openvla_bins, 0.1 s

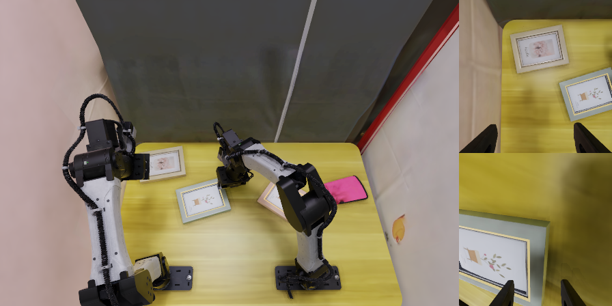R -15 116 1000, -33 54 78, 89 -9 44, 43. L -267 39 789, -1 6 100, 100 0 1, 70. Camera 966, 0 -51 -86

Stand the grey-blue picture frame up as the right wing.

128 128 128 128 128 128 120 128 128 128 128 128 128 190
